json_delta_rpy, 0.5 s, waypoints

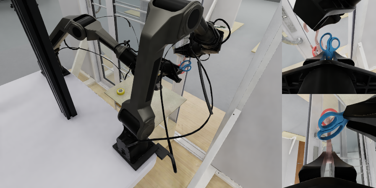R 434 -176 906, 52 64 -57, -78 63 0, 10. L 379 -178 841, 91 -18 -38, -27 -94 -20, 20. Camera -211 -528 1276, 53 53 -66, 71 -70 1

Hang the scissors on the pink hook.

{"right": {"position": {"x": 0.1, "y": 0.2, "z": 0.1}, "rotation": {"roll": 0.1, "pitch": 0.0, "yaw": -0.1}, "grip": 0.00}, "left": {"position": {"x": 8.6, "y": -3.4, "z": -23.4}, "rotation": {"roll": -1.3, "pitch": 1.1, "yaw": 2.0}, "grip": 0.18}}
